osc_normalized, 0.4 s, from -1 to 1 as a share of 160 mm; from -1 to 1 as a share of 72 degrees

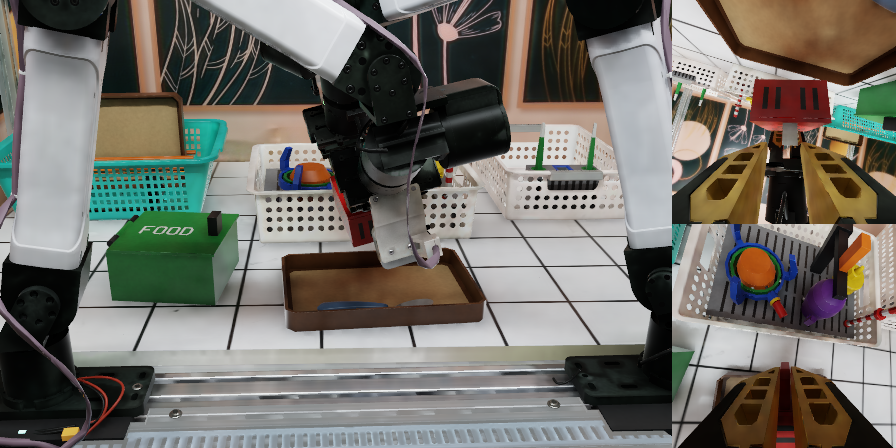R 307 -8 137, 57 -10 -82, 14 -97 22, 9. L 185 -28 149, 87 -1 -49, -12 97 -23, 29. Camera -572 51 403, 93 -4 -37, -4 -100 0

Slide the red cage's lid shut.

[0.012, 0.000, 0.006, -0.003, -0.010, -0.006, 1.00, -0.065, -0.012, 0.045, -0.005, 0.002, -0.001, 0.35]
